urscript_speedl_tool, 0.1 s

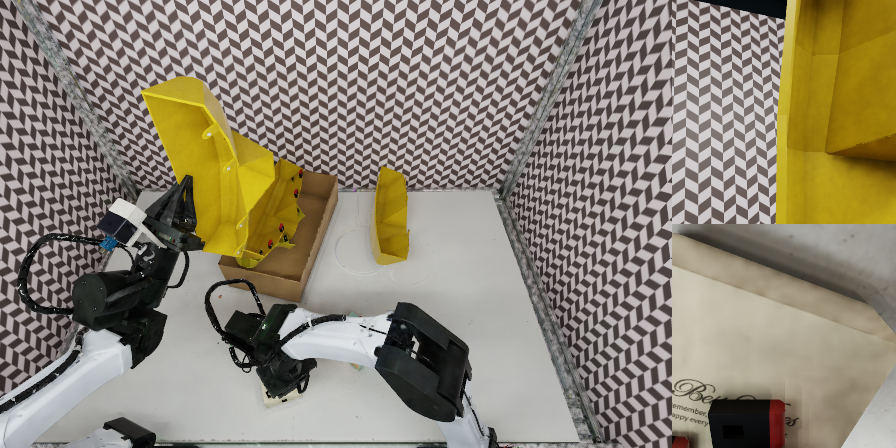R -97 820 265, -1 100 1, 79 0 61, 13. L -225 401 416, 38 -65 66, 89 8 -44, 3. Camera 870, 0 77 64, 100 0 0

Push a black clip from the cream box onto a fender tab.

speedl(in_tool([0.008, -0.008, -0.101, 0.08, 0.23, -0.05]), a=5) # right
rq_move(255) # right
speedl(in_tool([0.000, 0.000, 0.000, 0.00, 0.00, 0.00]), a=5) # left
rq_move(255) # left
